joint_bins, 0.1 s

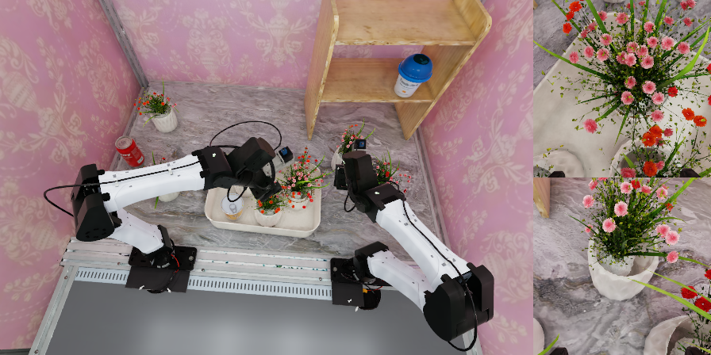R joints 26 50 34 -28 25 16, 271 -254 153, 75 -11 -65, -5 -99 11, 66. L joints -61 80 66 -38 -5 -1, 197 -13 190, 37 -50 -79, -84 -55 -4, 65. Camera -193 -15 902, 49 2 -87, 7 -100 1

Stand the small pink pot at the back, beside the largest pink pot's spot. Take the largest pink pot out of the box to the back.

126 129 126 133 126 128 183 128 128 128 128 128 128 184
